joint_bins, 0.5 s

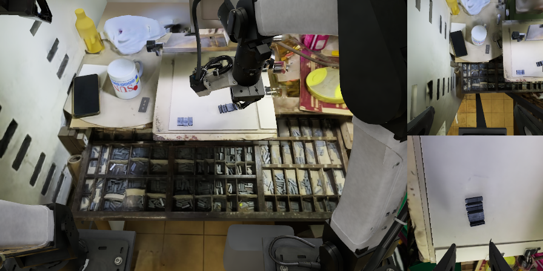R joints 24 110 76 -47 2 -75, 356 -75 50, 16 5 -99, 97 15 17, 36. L joints 13 76 98 -85 7 12, 271 275 317, 47 0 -88, 0 -100 0, 92. Camera -88 -20 556, 55 4 -83, 4 -100 -2

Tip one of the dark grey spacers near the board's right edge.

129 136 130 132 129 118 96 128 128 128 128 128 128 255
